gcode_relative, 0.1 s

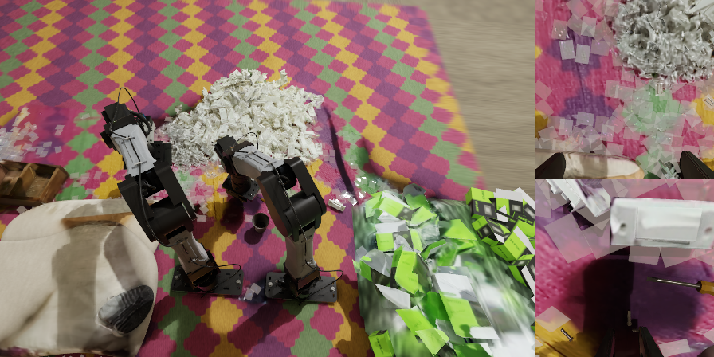R 259 62 31, 3 2 -100, -38 -92 -3, 20. L 309 329 131, 31 4 -95, 17 -99 2, 88. Camera -179 -30 907, 51 1 -86, 7 -100 2

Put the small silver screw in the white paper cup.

T1 G91 G1 X-1.3 Y-0.2 Z-3.5 A-0.3 B0.7 C-0.1 S21.2
T2 G91 G1 X0.0 Y0.0 Z0.0 A0.0 B0.0 C0.0 S87.9
